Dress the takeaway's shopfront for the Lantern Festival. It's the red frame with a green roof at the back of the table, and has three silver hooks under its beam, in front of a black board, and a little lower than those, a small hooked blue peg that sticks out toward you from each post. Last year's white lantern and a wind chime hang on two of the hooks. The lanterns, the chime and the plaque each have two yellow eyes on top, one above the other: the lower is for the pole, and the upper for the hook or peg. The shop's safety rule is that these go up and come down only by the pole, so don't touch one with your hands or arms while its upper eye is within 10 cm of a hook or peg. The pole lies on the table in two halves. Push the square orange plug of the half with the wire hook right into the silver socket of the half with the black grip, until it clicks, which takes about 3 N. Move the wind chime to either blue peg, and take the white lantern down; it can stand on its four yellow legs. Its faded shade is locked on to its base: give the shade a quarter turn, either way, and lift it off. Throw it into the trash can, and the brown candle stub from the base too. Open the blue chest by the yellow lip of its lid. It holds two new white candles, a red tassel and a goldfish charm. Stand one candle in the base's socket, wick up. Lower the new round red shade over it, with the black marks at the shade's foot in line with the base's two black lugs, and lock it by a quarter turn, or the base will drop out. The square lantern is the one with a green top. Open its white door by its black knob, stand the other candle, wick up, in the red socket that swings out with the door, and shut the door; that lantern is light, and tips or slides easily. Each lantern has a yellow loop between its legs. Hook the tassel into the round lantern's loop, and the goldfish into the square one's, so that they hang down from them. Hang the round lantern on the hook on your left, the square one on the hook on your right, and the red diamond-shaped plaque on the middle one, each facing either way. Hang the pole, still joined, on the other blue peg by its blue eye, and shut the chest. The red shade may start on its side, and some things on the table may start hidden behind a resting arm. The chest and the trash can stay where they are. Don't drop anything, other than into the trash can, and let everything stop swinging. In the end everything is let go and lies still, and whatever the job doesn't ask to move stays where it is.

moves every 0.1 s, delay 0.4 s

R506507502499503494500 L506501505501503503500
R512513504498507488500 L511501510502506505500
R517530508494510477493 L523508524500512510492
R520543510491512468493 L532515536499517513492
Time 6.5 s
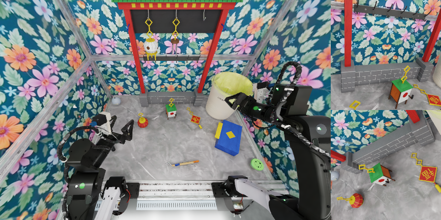C551 R578596339472554579583555492091 L456603322533501594593484467091

R521556513488514460490 L542524546496522516487
R522562514487515456494 L545527550496524517491
R522565515487515454491 L546524549497526517488
R522562515488515454494 L546518547499526517492
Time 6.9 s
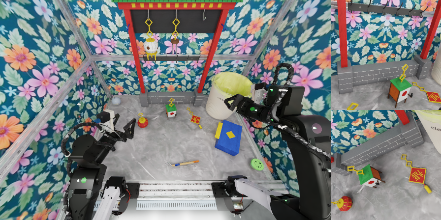C551 R579600340482559579589545487086 L459605327539505592592488462086

R521559515489515454490 L546516546499527516488
R518556516491514454493 L547517543498528516492
R517555515492514454490 L545521542495528516488
R516555513492513454494 L544530540492528516491
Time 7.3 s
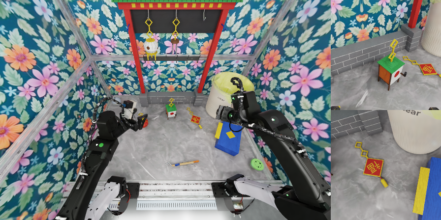C551 R580622343514573567597503476075 L471621345556527579583493444070

R515554512492512455491 L543535537489528516488
R514554510490511455494 L542538534486528516492
R513550508491508459490 L539534531487526514489
R510545508491506464493 L537531528487524513493
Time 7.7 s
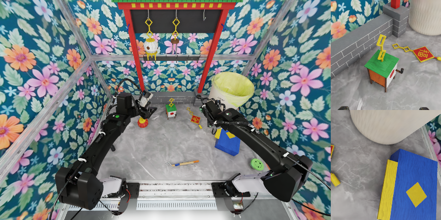C551 R582645347552568551585455472063 L484629364567542561567501426055

R509535508496503474500 L529520522492518508494
R508530508499502481500 L523511518496513504500
R510522501498500487500 L512507502496508502500
R511517498497499490500 L507504494496506500500
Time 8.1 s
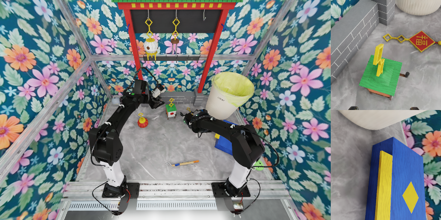C551 R584669351581547535557421475051 L497638382571558540547502412041

R508507498498499493500 L505505489495504500500
R508502498498499494500 L505505490495504499500
R507500499498499494500 L506503492496504499500
R507499499498499494500 L506503493497504498500
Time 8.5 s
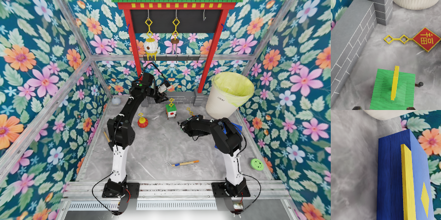C551 R585681352588535531543413477050 L503641392571562533538505408037

R507499498497499493500 L505503495498503498500
R507499498497499493500 L504506496498502499500
R507499497497499494500 L502506498
R505498497497499495500 L500506499
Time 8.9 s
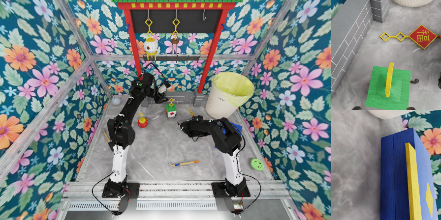C551 R586683352588535532543413477050 L503641390571563530537503407037

R503497498498500497500 L500504500
R501498499 L499504501
L499502501
hold
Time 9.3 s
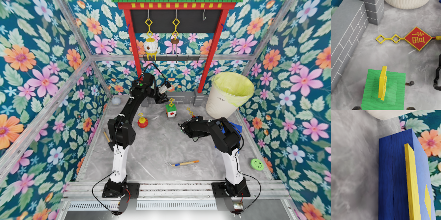C551 R587683352589532532540411478050 L504641389573563528535502406037

hold
R498500501 L499498501
R498500502 L499498502
R499500501 L500498502
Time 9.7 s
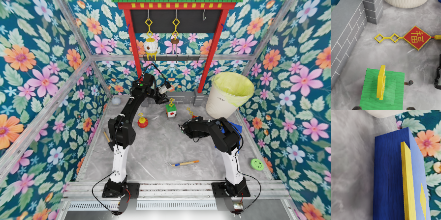C551 R588683352590530532537409479050 L504642389573563527534500406037

L500498501
L500498501
L500498501
L500498501
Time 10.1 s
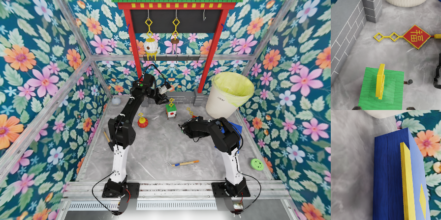C551 R588682352590530532537410479050 L504642388573563527534500406037

hold
R504501499501499501500 L506504505
R508502498501499502500 L513509510501498500500
R516501494 L518513512
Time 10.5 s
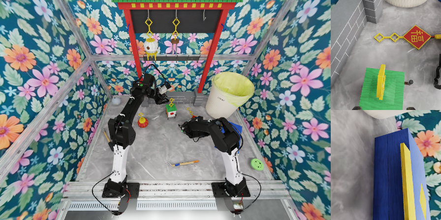C551 R588682352590530532537410479050 L504642389573563527534500406037

R520495493503499503500 L519515511
R520489492505499503500 L516513509500498500500
R518487492505499502500 L511510509
R509490497505499501500 L508509508
R504493501504499501500 L508509508500498501500
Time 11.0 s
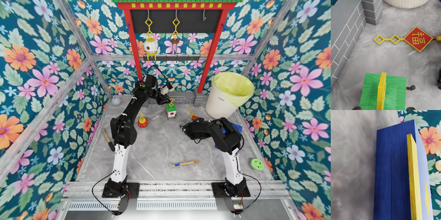C551 R591685349590530530537409482050 L508645390573563527534500406037

R501488503504498502491 L506507506
R503482502503498504491 L504506505
R506472500504498506484 L500502504
R508465499505498508488 L499498504
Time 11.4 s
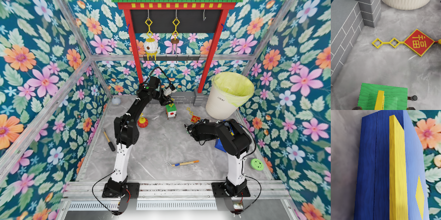C551 R597683346590532529538410480050 L512648391574562526533500406037

R511462496506498511493 L499497503
R515460494506497512500 L499497503
R519461492508497516500 L499498503
R521464491509496518500 L500498502
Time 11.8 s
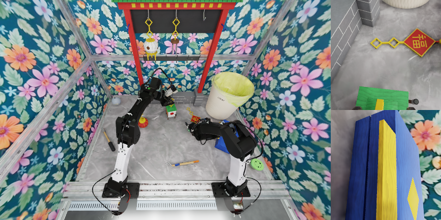C551 R598679346589534531541411479033 L514651392574563525533500406037

R524469490509496519500
R525473490509495520500 L500502500
R526478489509493520500 L500503500499500501464
R525481489510492521500 L500502500499500500464
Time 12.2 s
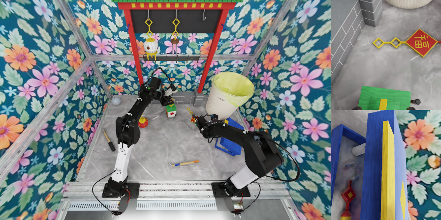C551 R604667343583544534553420473030 L513650393573563527534500406037

R525484490511491521500 L500502499499500500484
R524486493512490521500 L499505497
R524490493513489519500 L499504498
R525491494514489518500 L499504498
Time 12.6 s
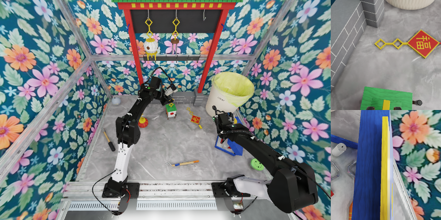C551 R615658337574556538567435465030 L514649393573562528535501406011

R522494495514489516500 L499502498
R519497498513490514500 L499502498
R517499500513489511500 L499503498
R517499500513490510500 L500504498
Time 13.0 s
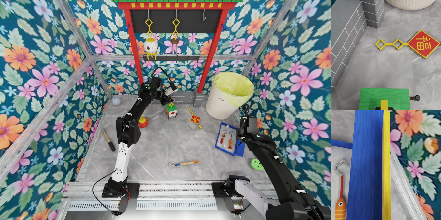C551 R627654329561566543579455458030 L514649393573563528535501406005

R515500499511492508500 L500504498
R513501499509494506500 L500504498
R507491502506494503500 L500504498
R505482502504495500500 L500504499
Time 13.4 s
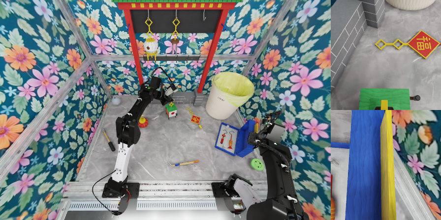C551 R638655323551572548584473452030 L514649393573562528535501406005

R501468506505494498500 L500504499
R501456510507494496500 L500504499
R488462521511490496500 L500504499
R473475530513486497500 L500504499
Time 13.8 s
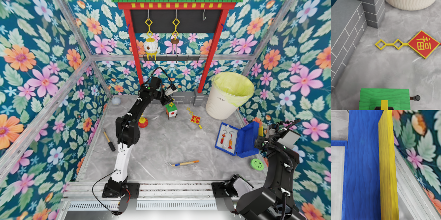C551 R643657319544575550585483450030 L514649393573562528535501406005

R452491537514480499500 L500504499
R438496543516476500500 L500504499
R433497546519475501500 L500504499
R434494549521475502500 L500504499
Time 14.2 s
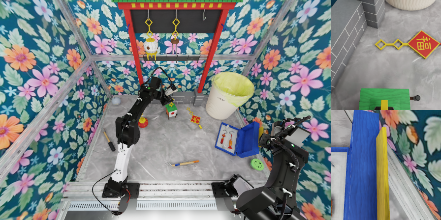C551 R643650320543574552586483452030 L514649393573562528535501406005

R434491550522476503500 L500504499
R432488551523475503500 L500504499
R430486552524475504500 L500504499
R429486551524475505500 L500504499
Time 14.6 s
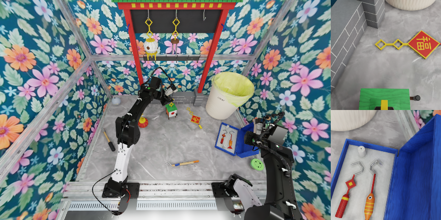C551 R623654329526572565596489474030 L514649393573562528535501406005

R427486550524475506500 L500503499
R425484549525474506500 L500504499
R423482548525473507500 L500503499
R422481546525472508500 L500503499
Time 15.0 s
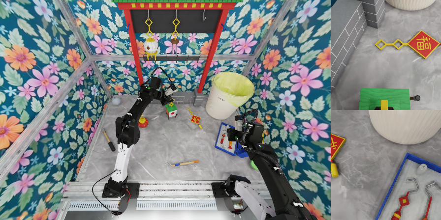C551 R600659341503566575600495500030 L514649393573562528535501406005

R420481544525472509500 L500503499
R418481541524471510500 L500503500
R418479539524470510500 L500503500
R418475540524470511500 L500503500
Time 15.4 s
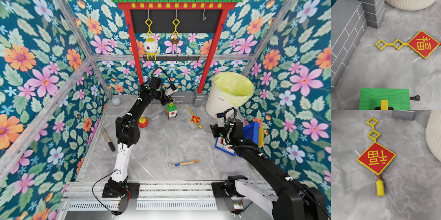C551 R578665353481559578597499525030 L514649393573562528535501406005

R421471540524472511500 L500502500
R423473536523473510500 L500502500
R440474527520478508500 L500502500
R455476520516484507500 L500502500
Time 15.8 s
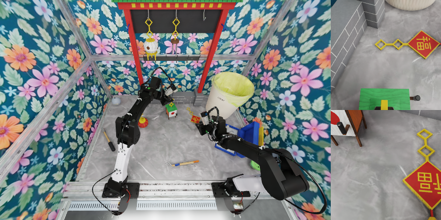C551 R557674362458554573588504548030 L514649393573562528535501406005

R472473511514489506500 L500502500
R480472507513492505500 L501502500
R483473504512493505500 L501502500
R484474503512493504500 L501502500
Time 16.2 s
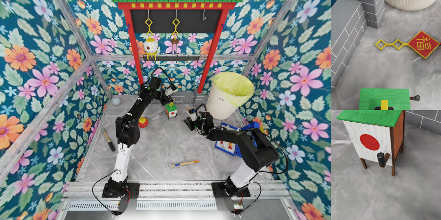C551 R538678372441546566576504565030 L513649393573562528535501406005

R485474503511493504500 L501502500
R485475503511493504500 L501502500
R487477503510495504500
R491482503508497503500 L501502500
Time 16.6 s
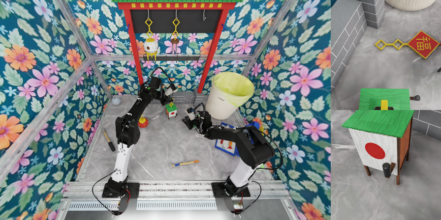C551 R536677374439544566574504567030 L513649393573562528535501406005

R496488502506498502500
R499492502503499501500 L500502500
R501496502 L500502500
R502498501 L501502500
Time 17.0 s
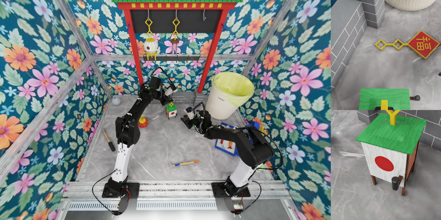C551 R533673374435539565571501570030 L513649393573562528535501406005

R502500501 L501502500
R502500501 L501502500
hold
R498503506500502500500 L501502500
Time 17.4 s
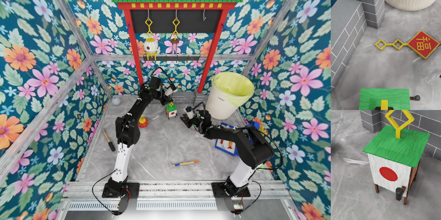C551 R531671374433536565569500572030 L513649393573562528535501406005

R494505512501503500500
R490510518501503499500 L500502500
R488515520500503499500
R487515517499503498500 L501502500
R491511511 L501502500
R493509509
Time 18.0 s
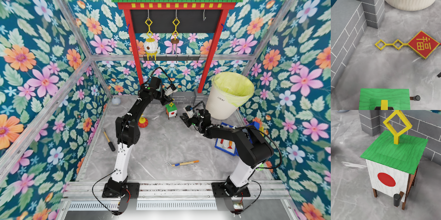C551 R530670376433534566570498572030 L513649393573562528535501406005

R494510508 L500502500
R494513508
R495513505 L501502500
R494512505 L501502500
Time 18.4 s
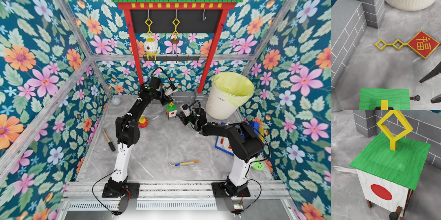C551 R526672381434534567570497571030 L513649393573562528535501406005

R494510505498501500500
R493510506
R495511504 L501502500
R497511502 L500502500
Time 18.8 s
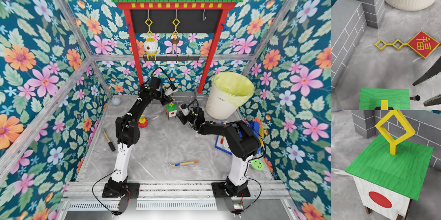C551 R525674383434534567570497571030 L513649393573562528535501406005

R498510501
R499509500 L501502500
R499508500
R499508500
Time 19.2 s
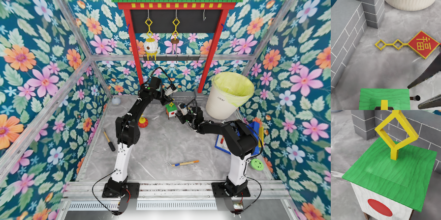C551 R523674385434534567570496571030 L513649393573562528535501406005

R499507500
R500505500
hold
L500502500
hold
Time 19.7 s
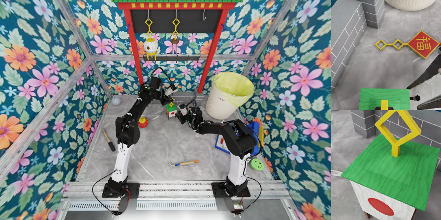C551 R523676385434535567571497571030 L513649393573562528535501406005

hold
L500502500
hold
R500500500500499500495 L501502500
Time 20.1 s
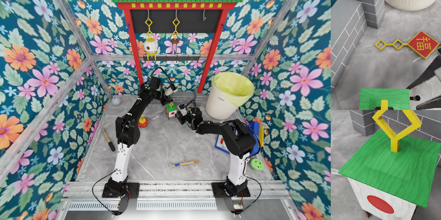C551 R523677385435536567571498570030 L513649393573562528535501406005

R500500500500499500495 L501502500
R500500500500500500495 L501502500
R500500500500500500495
R500500500500500500495
R500500500500500500495
R500500500500500500495
R500500500500500500495
